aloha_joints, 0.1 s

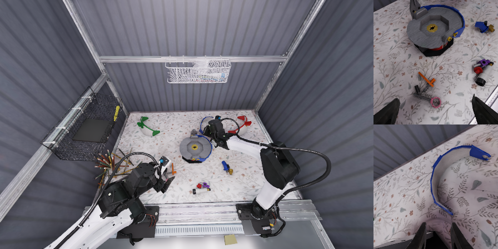R joints 29 105 66 1 14 43, 459 -91 111, 78 17 -60, -15 -89 -44, 31. L joints -46 31 38 -48 -3 -1, 154 158 178, 56 -50 -65, -68 -73 -2, 89. Camera -59 56 792, 64 -1 -77, -2 -100 -1
[-0.804, 0.547, 0.667, -0.837, -0.047, -0.022, 0.99, 0.509, 1.839, 1.155, 0.013, 0.250, 0.756, 0.34]

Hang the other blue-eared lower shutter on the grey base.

[-0.792, 0.531, 0.643, -0.800, -0.011, -0.019, 1.00, 0.485, 1.950, 1.287, 0.026, 0.293, 0.855, 0.34]
